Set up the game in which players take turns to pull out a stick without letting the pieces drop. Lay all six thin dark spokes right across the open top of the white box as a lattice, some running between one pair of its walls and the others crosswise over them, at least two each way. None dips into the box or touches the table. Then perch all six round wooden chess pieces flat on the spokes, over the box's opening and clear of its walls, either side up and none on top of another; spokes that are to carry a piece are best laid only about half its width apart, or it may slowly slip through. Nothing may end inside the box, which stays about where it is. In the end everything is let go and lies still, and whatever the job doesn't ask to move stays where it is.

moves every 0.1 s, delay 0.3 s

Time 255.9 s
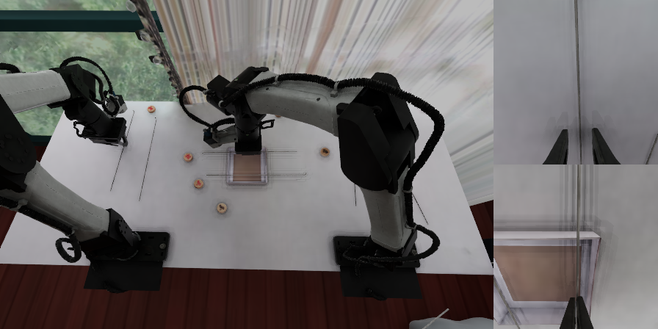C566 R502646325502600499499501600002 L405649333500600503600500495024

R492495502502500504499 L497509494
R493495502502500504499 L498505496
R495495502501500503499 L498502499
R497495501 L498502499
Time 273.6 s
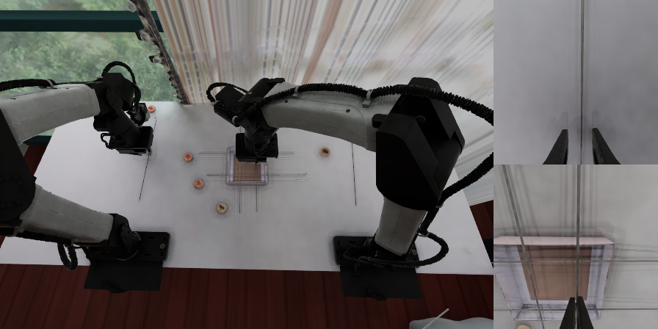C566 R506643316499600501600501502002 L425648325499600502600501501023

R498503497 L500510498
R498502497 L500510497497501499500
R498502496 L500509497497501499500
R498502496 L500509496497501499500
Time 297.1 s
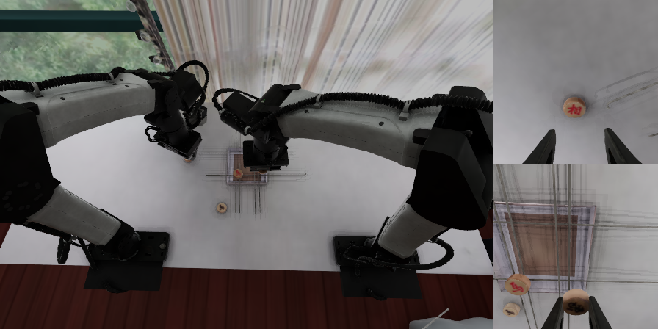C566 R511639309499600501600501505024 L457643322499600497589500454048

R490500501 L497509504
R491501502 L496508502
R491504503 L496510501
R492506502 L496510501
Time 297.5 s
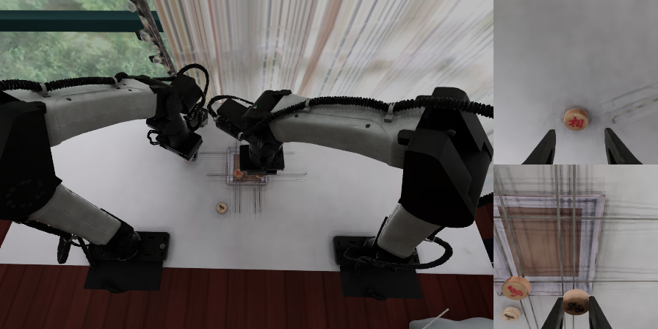C566 R510641307501600500600499503024 L457646323500600499588500453048

R494508501 L496510502
R495506500 L496506502
R496505499 L496504501
R496503499 L496501501
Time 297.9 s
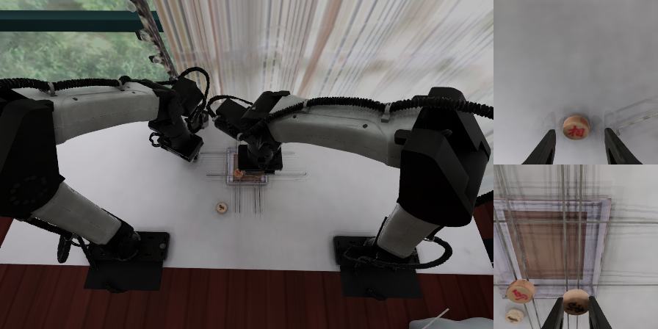C566 R508642308500600500600500503024 L457649323500600500588500453048

R497502499 L495501501
R497502499 L495501500
R497502499 L495501500
R497501499 L496501500
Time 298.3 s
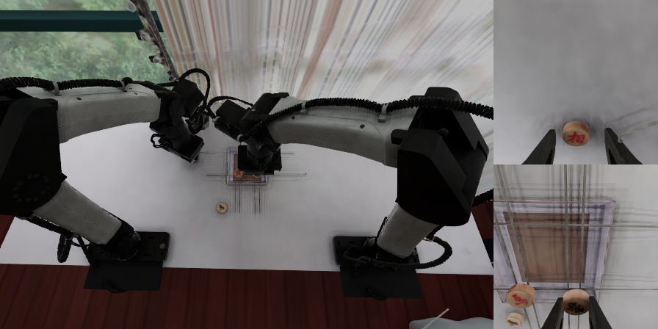C566 R508643308499600501600501503024 L457650323500600500588500453048

R497500499 L497500501
R497498500 L498499501
R497498500
R498498501
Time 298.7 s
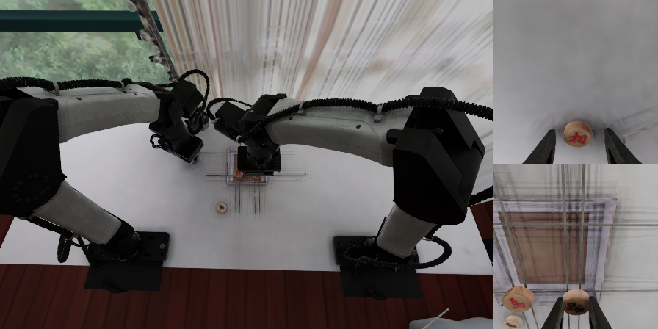C566 R508644307500600500600500502024 L457651323500600500588500452048

R498498501
R498498501
R498498501
R498498501
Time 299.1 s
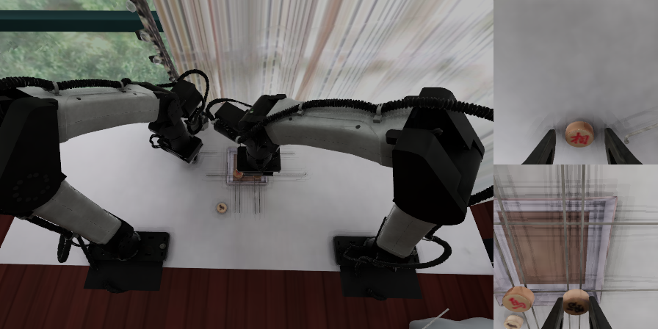C566 R508644307500600500600500501024 L456651323500600500587500452048

R498498501
R498498501
hold
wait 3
R501502500 L500499500500500500469
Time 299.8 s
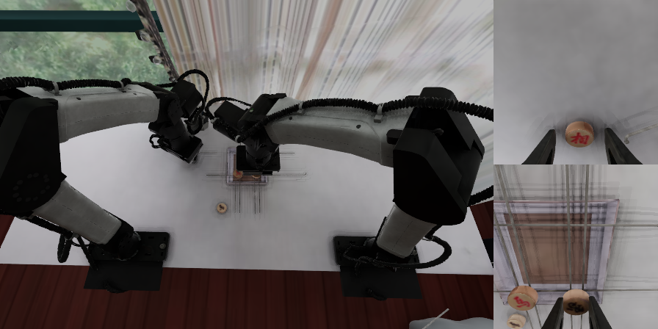C566 R507643308499600501600501501024 L456651323500600500587500452048

R501504500 L500499500500500499469
R501504500500499499525 L500499500500500499483
R501504500500499499525 L501499500500500499493
R501503500500499500516 L501499500500500499494
L501499500500501499493
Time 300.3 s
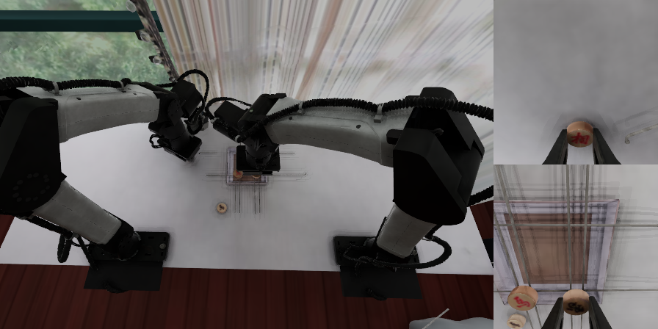C566 R507643308499600501600501501028 L456651323500600500588500452024

hold
hold
R501502499 L501499500500500500504
R502501499
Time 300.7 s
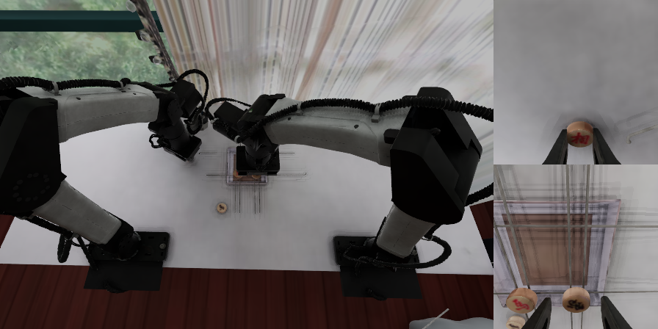C566 R507644308500600500600500501047 L456651323500600500587500452024

R502487498 L501491500500500500490
R503472498 L501483500
R507465511505498500500 L501476500500500500504
R511461524511497501500 L501471500
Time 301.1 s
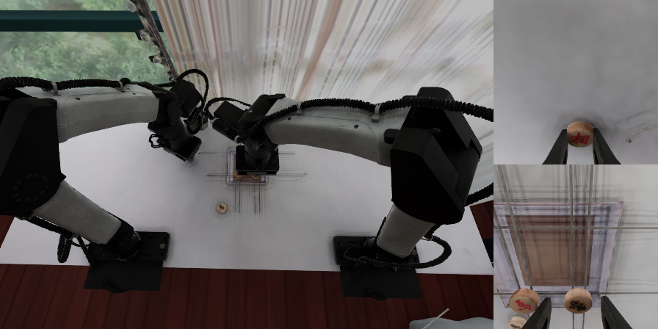C566 R507644308499600501600501501047 L456650323500600500587500451024

R513469520510497500500 L501477501
R518474530513497500500 L504479499499497501500
R519480538516496500500 L506480497498495501500
R519482543518495501500 L508478497498494501500
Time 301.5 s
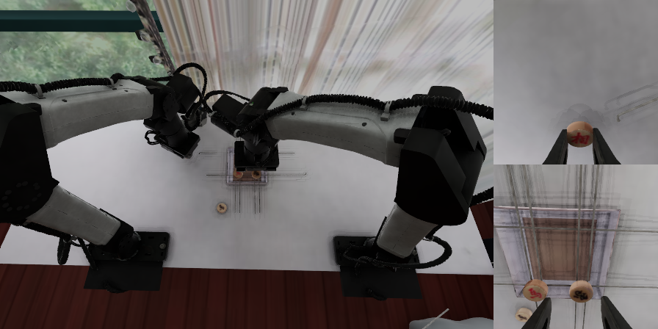C566 R506639310497600504600503504047 L456645323501600502587500451024

R519484548521495502500 L517479495499490500500
R518486550522494502500 L525482493499488500500
R515487549522494502500 L528485491498486500500
R514485552523494503500 L530489492498484501490
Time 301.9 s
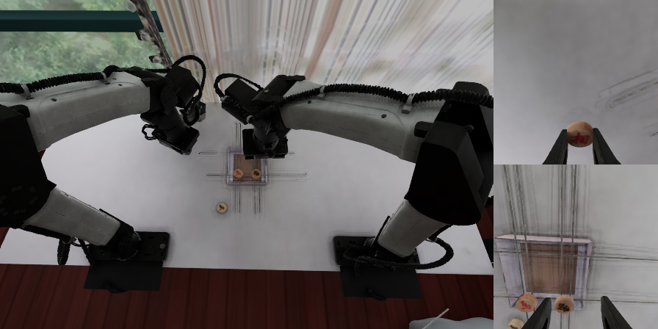C566 R511636319497599513600502507047 L457640324500600501589500454024

R513484553525494504500 L530493492498483501504
R512482552524494504500 L529498492497483501500
R512481554525494504500 L529502491496483502500
R511480557526494505500 L530505492495482502490
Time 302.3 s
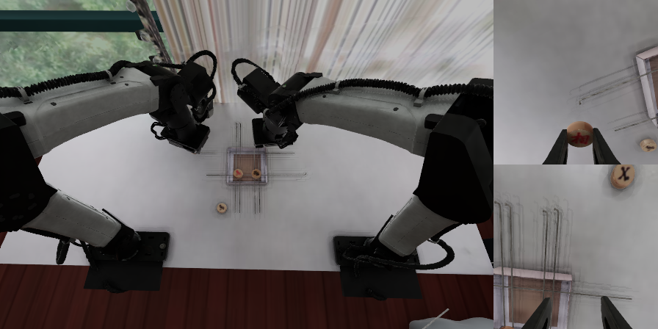C566 R517638331495596527599502513047 L466636322502600503592499462024

R511480554525494504500 L530504492496483502490
R510484554526494505500 L533505492496482502504
R508488554527494505500 L535505491496481502500
R505490545524495504500 L530505492496483502500
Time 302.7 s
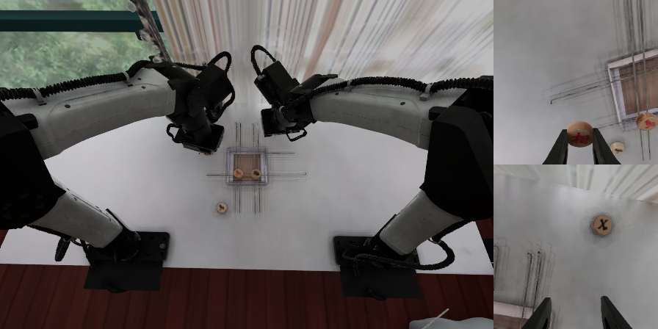C566 R521639344490591541598502519047 L475635320502600503596499473024

R502496538523496504500 L528507491496483502500
R498502532521496504500 L526508491496483503500
R499507526517497503500 L524509492496485503500
R500508522514498503500 L520513493496488503500
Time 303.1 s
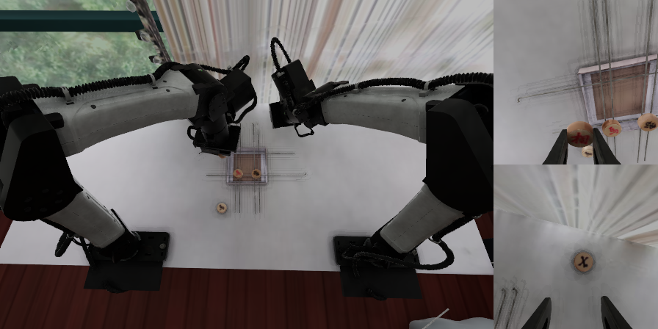C566 R526640354486584553597502523047 L484635318503600503599498484024

R498502520513499503500 L514514494496491503500
R497500517511500504500 L512515496497493503490
R497498515509500503500 L511512497497495502504
R499498512508501503500 L510512499498496501500
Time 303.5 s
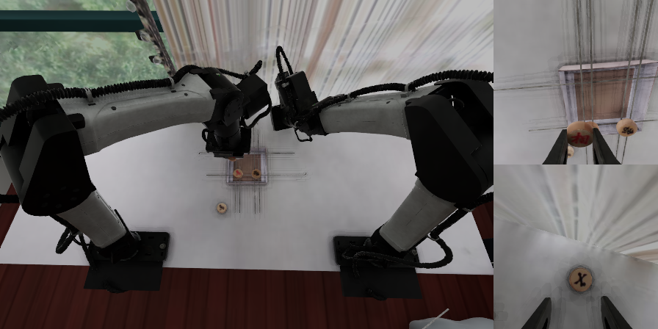C566 R526646359482576562596500528047 L491636316502600502600498496024

R500499511507501502500 L510513500499497500500
R501502509506501502500 L510515501499497500490
R501503509505501502500 L508518500
R501503508505502502500 L506520498498498502504
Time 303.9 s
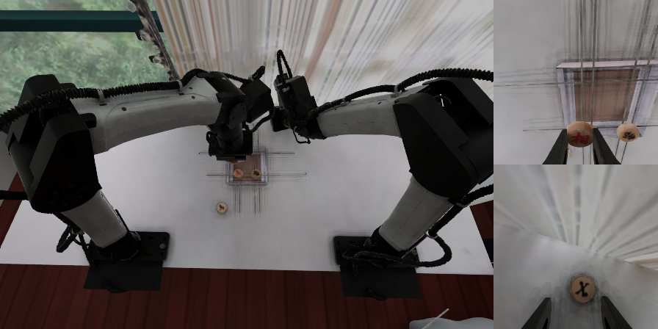C566 R525648361480573565596500529047 L492638315501600501600499500024

R501499509505502502500 L505520496497498502500
R501497509505502502500 L504518496497498503500
R501495508505502502500 L503516496497498503500
R501495508505502502500 L503515495497499503500
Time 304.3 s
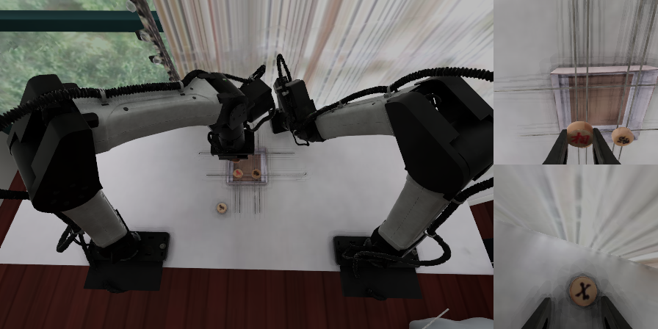C566 R525650361480573565596500530047 L493639317503600503600497500024

R502496507504502501500 L503515495497499503500
R502496507504502501500 L503514496497499503500
R502496507503502501500 L503512496497499502500
R502497505503501501500 L502506498
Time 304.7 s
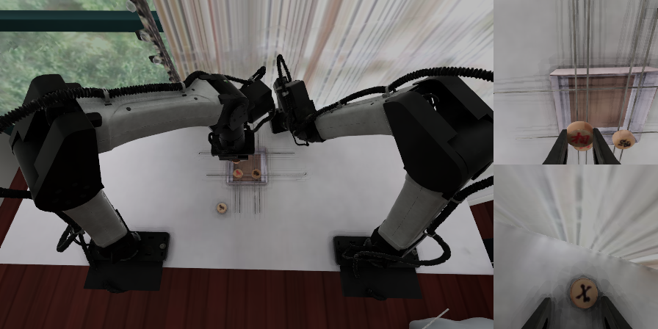C566 R525650361479572566596500530047 L493640316502600502600498501024

R503499503 L502501500
R502499502
L501499500500500500490
hold
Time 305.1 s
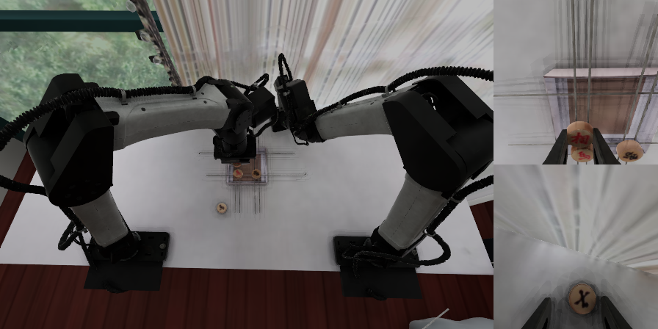C566 R525649363479570568596501529047 L494643316500600500600500501024

L501499500500500500504
hold
R499500500500500499470 L501500500
R499500500500500500470 L501501500
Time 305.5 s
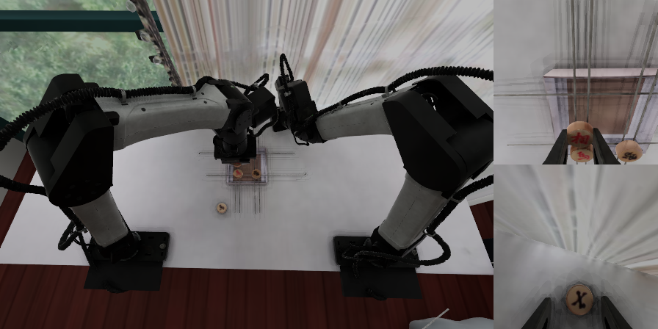C566 R525649363479570568596501528047 L494643316500600500600500502024

R499500500500500500483 L501501500500500500525
R499500500500500500495 L501501500500500499525
R499499500500500500495 L501500501500500499515
R499499500500500500495
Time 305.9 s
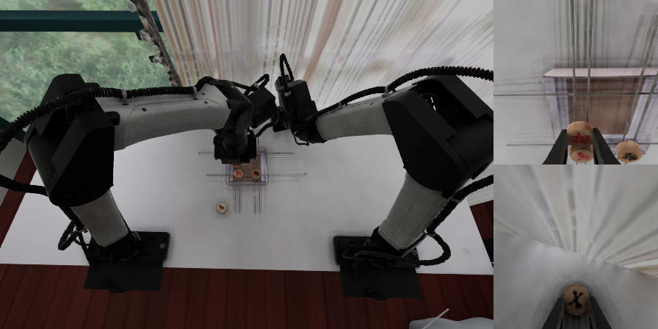C566 R525649363479570569596501528023 L494643315500600500600500502028

R499500500500500500505
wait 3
R499491500 L499485501
R499483500 L499470500
R499475499 L488464508504500500500
R499467499500501500500 L475464515508500501500
R499466499 L470471512508500502500
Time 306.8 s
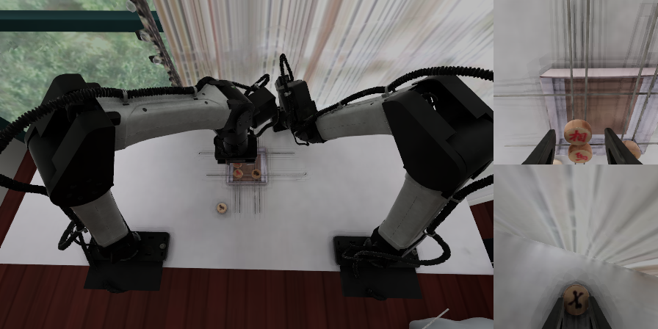C566 R525649363480570569596500528023 L495643316500600500600500502048

R497464495501503501500 L462477519511501502500
R495467488501504502500 L455485521512502504500
R493469482500504502500 L451491526514502504500
R494472485500504502500 L465490525514503503500
